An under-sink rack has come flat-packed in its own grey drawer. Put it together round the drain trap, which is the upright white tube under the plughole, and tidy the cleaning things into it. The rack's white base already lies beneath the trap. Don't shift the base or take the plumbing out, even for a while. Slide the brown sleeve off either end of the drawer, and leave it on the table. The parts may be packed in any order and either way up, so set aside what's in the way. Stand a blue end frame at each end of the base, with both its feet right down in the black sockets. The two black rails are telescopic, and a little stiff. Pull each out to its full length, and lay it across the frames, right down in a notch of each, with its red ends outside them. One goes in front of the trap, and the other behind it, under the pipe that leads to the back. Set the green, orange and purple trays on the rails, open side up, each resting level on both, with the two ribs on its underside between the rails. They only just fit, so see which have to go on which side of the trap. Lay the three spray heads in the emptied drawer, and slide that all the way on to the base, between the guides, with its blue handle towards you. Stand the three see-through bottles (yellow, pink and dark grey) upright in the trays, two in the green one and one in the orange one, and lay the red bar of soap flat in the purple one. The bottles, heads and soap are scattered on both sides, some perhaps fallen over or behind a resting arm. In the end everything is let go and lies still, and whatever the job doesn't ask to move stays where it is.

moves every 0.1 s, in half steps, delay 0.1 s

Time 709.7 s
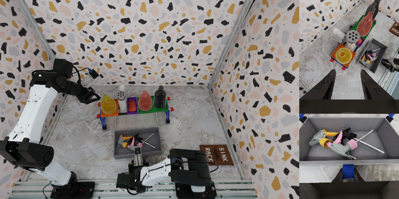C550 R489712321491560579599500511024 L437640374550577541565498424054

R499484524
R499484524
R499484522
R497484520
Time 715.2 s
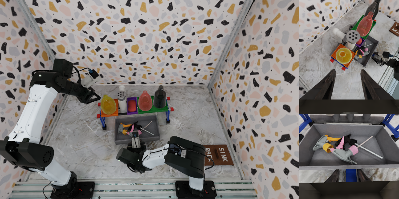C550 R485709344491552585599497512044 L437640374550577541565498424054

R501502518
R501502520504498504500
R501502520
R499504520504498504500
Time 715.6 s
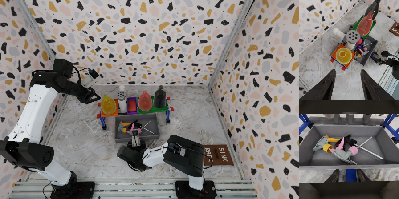C550 R485709347491551586599497512044 L437640374550577541565498424054

R497506520
R497506520
R497504518502498504500
R495504518
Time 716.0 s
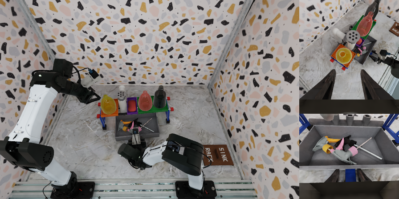C550 R485709350492549587599496512044 L437640374550577541565498424054

R495504516
R493506518
R493504518498498506500
R489504521498498506500
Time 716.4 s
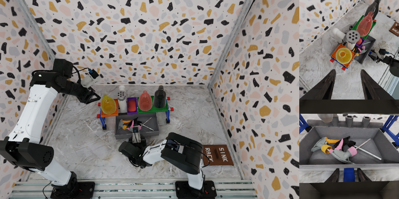C550 R485709353492548588599495511044 L437640374550577541565498424054

R485502521498496508500
R483500521498496508500
R483498519499496510500
R481498519499496510500
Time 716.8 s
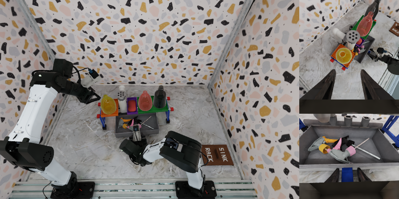C550 R486709356494548588599494510044 L437640374550577541565498424054

R479498521499496510500
R479498521499496510500
R479496521497494510500
R479496521497494510500
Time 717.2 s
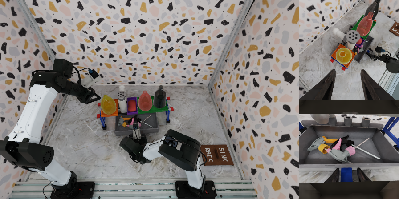C550 R486710358494548588599494510044 L437640374550577541565498424054

R479498521499494510500
R479498523499494510500
R479498519499494510500
R479496521499494510500
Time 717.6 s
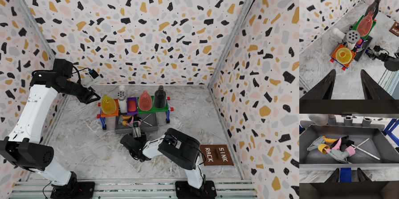C550 R485710361494548587599494510044 L437640374550577541565498424054

R479496521499496510500
R479496521499496510500
R479498521499494510500
R479498521499494510500
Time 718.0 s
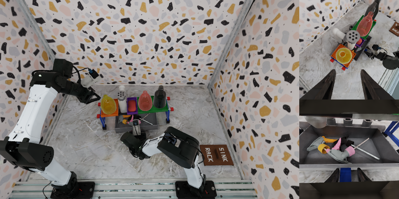C550 R485709364494548587599494510044 L437640374550577541565498424054

R477498523499494510500
R477496523499494510500
R477496521499494512500
R477496521499494512500
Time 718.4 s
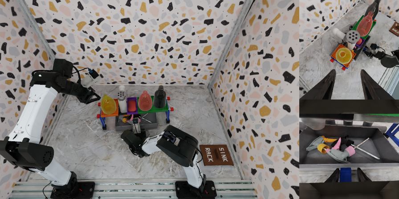C550 R485710367495548587599493510044 L437640374550577541565498424054

R477496521499494512500
R477496523501494512500
R477494523501494512500
R477494523501494512500
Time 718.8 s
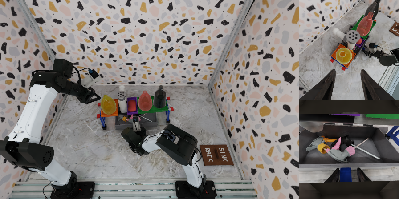C550 R485710370494549587599494510044 L437640374550577541565498424054

R477494523499494512500
R477494523499494512500
R477494523501494512500
R477494519501494512500
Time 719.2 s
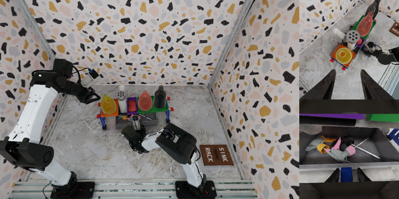C550 R484710372494549587599493510044 L437640374550577541565498424054

R479492519501496512500
R479488519503496514500
R481486519503498514500
R481486519503498516500
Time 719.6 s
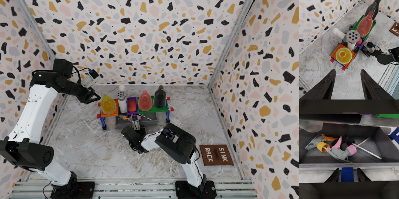C550 R484711372494550586599492512044 L437640374550577541565498424054

R481486519503498516500
R481486519503498516500
R481486519503498516500
R484472493503498516500
R486458467503498516500
R488456463503498516500
R493446444503498514500
R492448436501498512500
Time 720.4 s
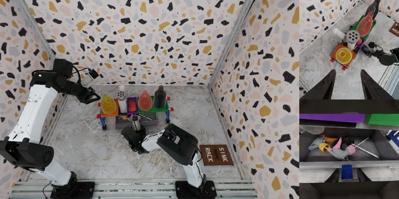C550 R484708370493549587599494511044 L437640374550577541565498424054

R500458434501498510500
R501470452498500508500
R506478460498500506500
R504482464498502506500
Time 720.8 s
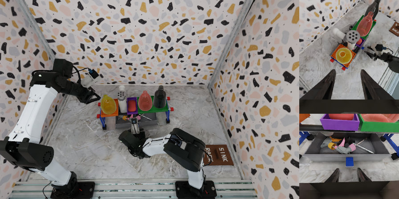C550 R483702362492548587599495512044 L437640374550577541565498424054

R500478462498500508500
R498476464498498508500
R500478470498500508500
R502480472498500508500
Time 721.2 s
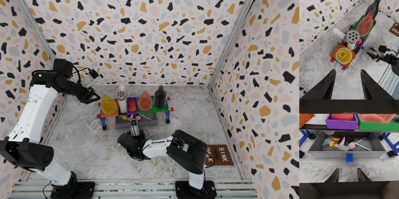C550 R483700358492548587599495512044 L437640374550577541565498424054

R500482472500500508500
R498480472500498508500
R499482474500498508500
R501486480498498508500
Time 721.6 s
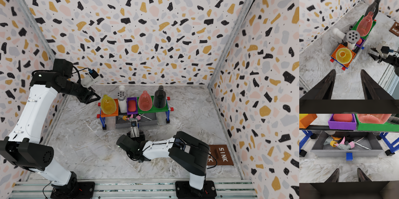C550 R483699356493548587599495511044 L437640374550577541565498424054

R501488484498498508500
R501490486498498508500
R499490486498498508500
R497490488498498508500
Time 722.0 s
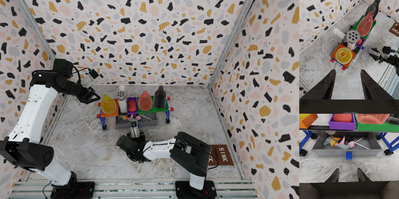C550 R484698355493548587599495511044 L437640374550577541565498424054

R497490488500498508500
R495490490500498508500
R496496492
R496498496
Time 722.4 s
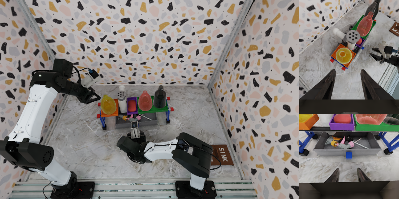C550 R484697353492548587599497511044 L437640374550577541565498424054

R496500500
hold
R496498500
hold
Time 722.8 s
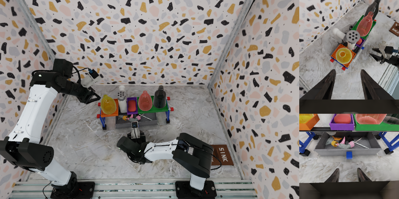C550 R484697353491548587599498511044 L437640374550577541565498424054

hold
hold
hold
hold
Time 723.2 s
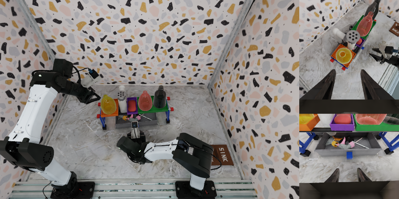C550 R484697353491548587599498511044 L437640374550577541565498424054

hold
hold
hold
hold
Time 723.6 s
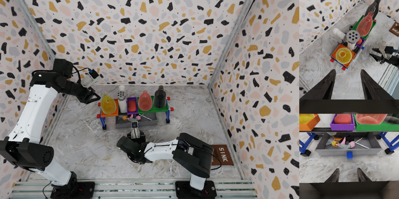C550 R484697353491548587599498512044 L437640374550577541565498424054

hold
hold
hold
hold
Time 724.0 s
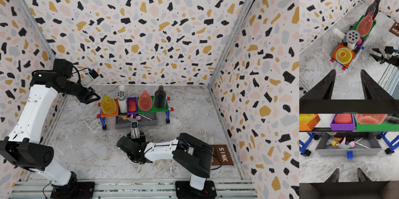C550 R484697353490548587599499512044 L437640374550577541565498424054

done
